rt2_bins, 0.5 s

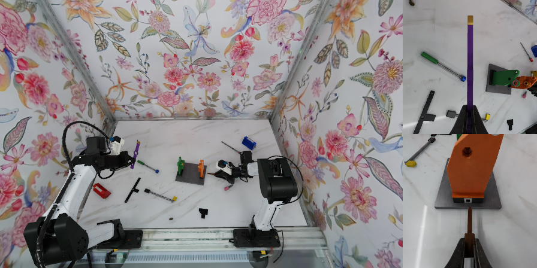R 302 -154 34, 16 84 -52, 98 -19 1, 11. L 303 267 190, 50 -43 -75, 1 -87 50, 6. Camera -120 -61 901, 64 0 -77, -1 -100 0

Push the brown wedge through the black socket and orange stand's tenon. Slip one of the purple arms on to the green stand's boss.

0 129 128 128 128 128 128 255 128 128 128 128 128 128 255
